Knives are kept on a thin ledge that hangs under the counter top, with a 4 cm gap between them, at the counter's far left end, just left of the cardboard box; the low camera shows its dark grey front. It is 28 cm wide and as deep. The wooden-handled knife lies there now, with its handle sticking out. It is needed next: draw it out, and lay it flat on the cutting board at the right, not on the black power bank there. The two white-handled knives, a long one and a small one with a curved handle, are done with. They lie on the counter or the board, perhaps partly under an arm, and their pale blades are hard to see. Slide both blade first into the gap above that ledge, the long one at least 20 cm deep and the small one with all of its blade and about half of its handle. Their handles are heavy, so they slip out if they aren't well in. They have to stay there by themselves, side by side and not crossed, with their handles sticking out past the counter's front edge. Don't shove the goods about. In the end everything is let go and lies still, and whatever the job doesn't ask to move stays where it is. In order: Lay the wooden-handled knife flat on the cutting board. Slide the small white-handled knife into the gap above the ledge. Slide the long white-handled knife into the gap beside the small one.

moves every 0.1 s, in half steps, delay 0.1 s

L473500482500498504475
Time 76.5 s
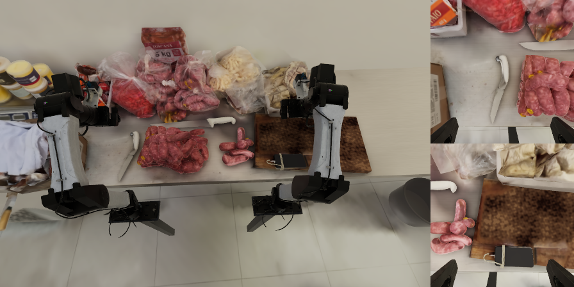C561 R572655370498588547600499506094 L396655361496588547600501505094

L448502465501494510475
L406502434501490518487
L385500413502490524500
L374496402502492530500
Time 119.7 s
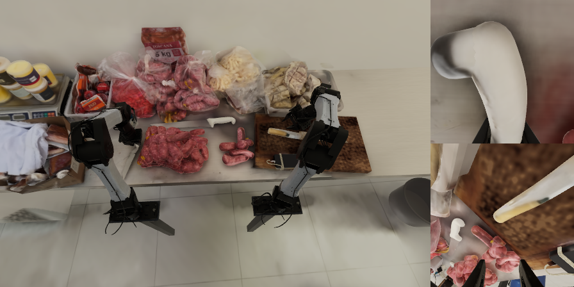C561 R578694383460589522552541425036 L397728374500600499599500511028

L500476498
L500474500
L500478502500500498504
L500480504
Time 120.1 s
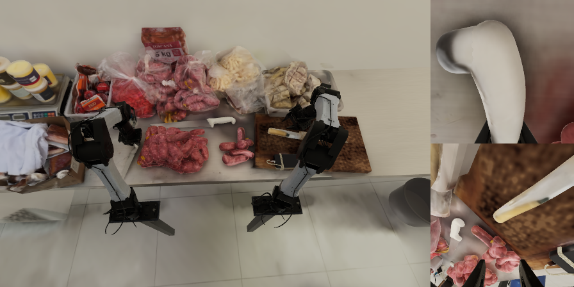C561 R578694383460589522552541425036 L397727373501600496599500511025

L500480506
L499482508
L499482508
L499482508
L497484508
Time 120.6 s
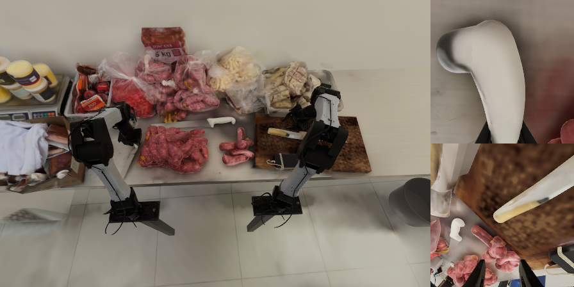C561 R578694383460589522552541425036 L397727373501600495599500511024

L497486508
L500490506
L502492504
L502492504
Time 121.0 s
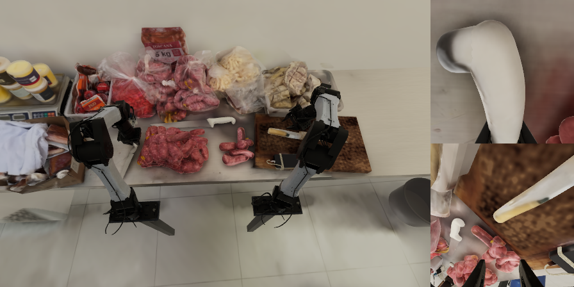C561 R578694383460589522552541425036 L397726373501600496599500511024

L502494504
L502494504
L502494502
L502494502
L502496502
hold
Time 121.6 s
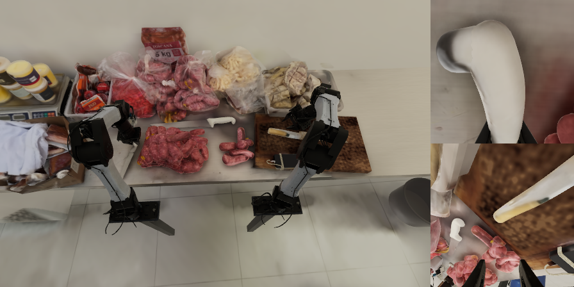C561 R578694383460589522552541425036 L397725374501600497599499511024

hold
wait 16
L500502500500500500490
hold
hold
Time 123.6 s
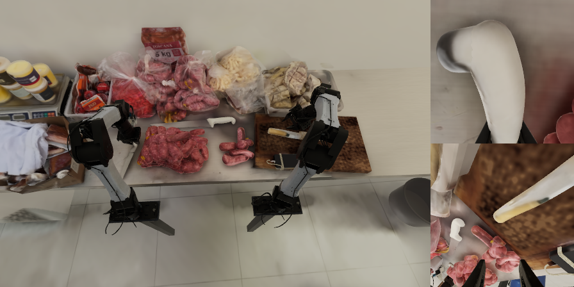C561 R578694383460589522552541425036 L397725374501600497599499511024

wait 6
L500490498
L500476496
L500454496
L498432496
L500416496
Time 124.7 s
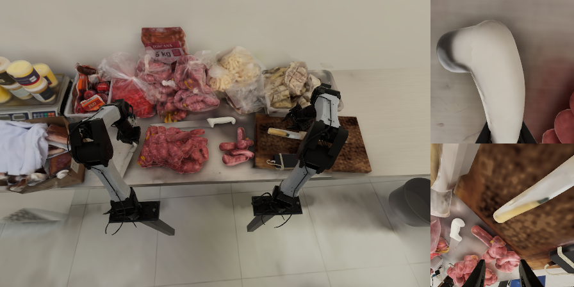C561 R578694383460589522552541425036 L397723374501600496599499511024

L501410492
L509408487500498500490
L515410483
L531410484500492496490
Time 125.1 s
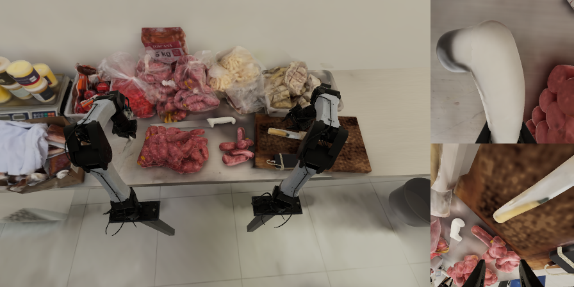C561 R578694383460589522552541425036 L397710375501600499599499511024

L547410487500486494490
R488496499506490504500 L569414490504482492490
R478492499512480507500 L579420493504476492490
R456484497521464513500 L589428494507470490490
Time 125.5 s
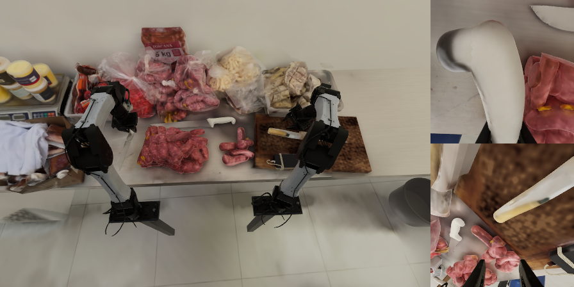C561 R578694383460589522553542427036 L404698376502600502599497515024

R440476494529452518500 L590434498509466489490
R427472489535442520500 L596440500511462487490
R417468483537438522500 L600444504513458487490
R413466476539436524500 L604450509515454487490
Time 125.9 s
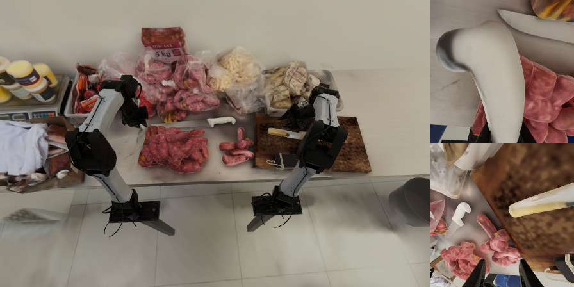C561 R572692384450583523564554445036 L419689377506600507596492526024

R411462476540436527500 L605454513517452485490
R409460474542436527500 L607460517519450485490
R410458472542438527500 L607464523521448483490
R408460470542438529500 L609464527523448483490
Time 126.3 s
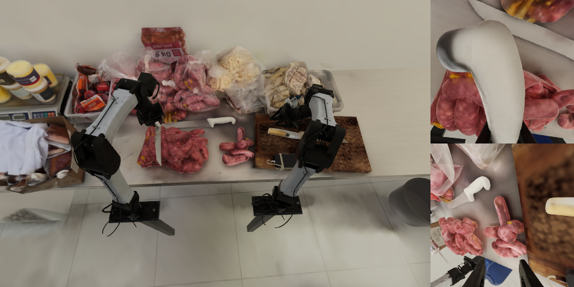C561 R561689383436574520570567478036 L437685377510599513589485542024

R410460470542440529500 L608466531525446484490
R410462468542440531500 L606468535525446486490
R410464470542442531500 L606474539525444486490
R412468470542442533500 L606482543523444487490
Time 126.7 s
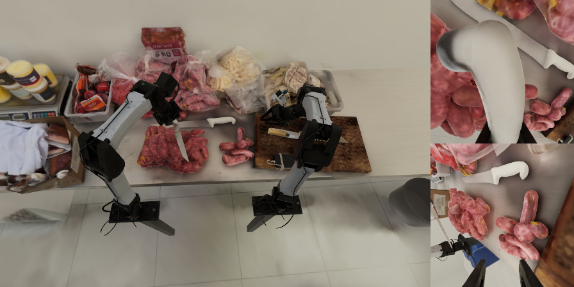C561 R549684381424563513565575514036 L456681378515596525578474557024

R412470472542444533500 L605488545521444487490
R414468472542446533500 L605488545523444487490
R413464474544446535500 L604486543523444487490
R419464475542450533500 L596486540523446489490
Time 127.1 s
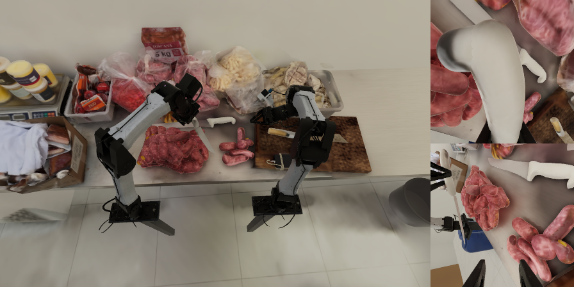C561 R536682377415553501547575547036 L475679382514592535563464569024

R427468477538454532500 L588486540523450489490
R443472478528466528500 L560492532516456493490
R455474481522474525500 L537498524512464497490
R473478484511486519500 L511500519508474503490
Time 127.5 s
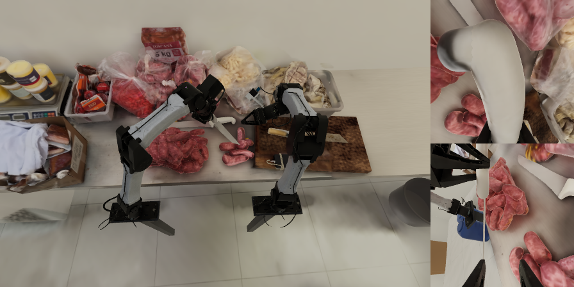C561 R526679375411544489525567569036 L492676385514588545546454576024

R483480487503492514500 L497502514508482504490
R489484489497498512500 L491504511506488506490
R491486491495500510500 L491506509506490506490
R491488491493500510500 L494506508504494506490
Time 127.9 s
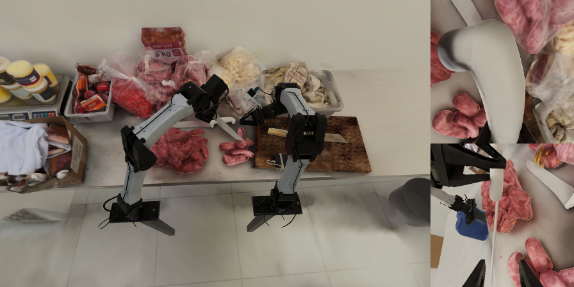C561 R525678375410542487519564575036 L493676387511587548540452578024

R491488491494500508500 L496506508504494506490
R493490492494500508500 L498506506504496504490
R494494494494500504500 L500506506
R498498496 L502502504
